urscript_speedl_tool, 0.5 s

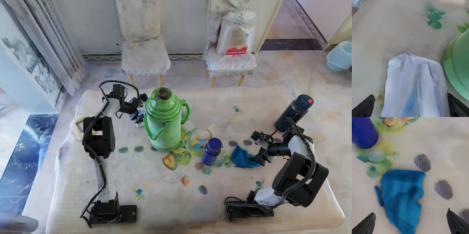R 392 885 383, -48 82 30, 53 0 85, 90. L -165 906 620, 64 72 26, 40 -2 -92, 91. Camera 970, 1 84 55, 100 -1 0

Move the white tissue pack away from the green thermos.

speedl(in_tool([-0.096, 0.148, -0.081, -0.59, 0.10, 0.81]), a=5) # right
rq_move(0) # right
speedl(in_tool([-0.014, 0.008, 0.019, 0.04, -0.01, -0.04]), a=5) # left
rq_move(0) # left
